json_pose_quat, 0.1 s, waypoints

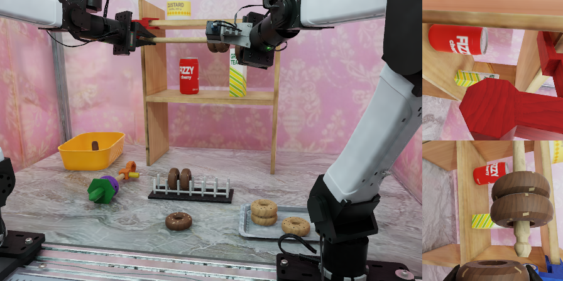R 329 -127 352, 86 45 -26, 32 -6 95, 55. L 426 124 377, 76 -63 -16, 16 -7 99, 13. Camera -508 -185 358, 96 15 -25, 16 -99 0
{"right": {"position": [0.329, -0.127, 0.352], "rotation": [0.262, 0.478, 0.632, 0.551], "gripper": 0.055}, "left": {"position": [0.426, 0.124, 0.377], "rotation": [0.592, 0.682, 0.342, 0.260], "gripper": 0.013}}

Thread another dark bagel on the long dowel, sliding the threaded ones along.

{"right": {"position": [0.331, -0.130, 0.378], "rotation": [0.288, 0.470, 0.604, 0.575], "gripper": 0.043}, "left": {"position": [0.427, 0.125, 0.378], "rotation": [0.592, 0.683, 0.341, 0.258], "gripper": 0.000}}
